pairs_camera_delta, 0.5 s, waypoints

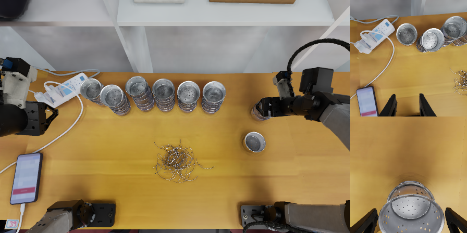R 351 -38 670, -12 -6 99, 99 -8 11, 91. L -308 -10 435, 3 -15 99, 100 7 -2, 33. Camera 699, 0 -35 -94

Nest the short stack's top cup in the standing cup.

R: position x=+0 y=+4 z=+3 rotation rx=-0.6 ry=+0.0 rz=+1.1 grip=+1 | L: position x=+0 y=+0 z=+0 grip=+1
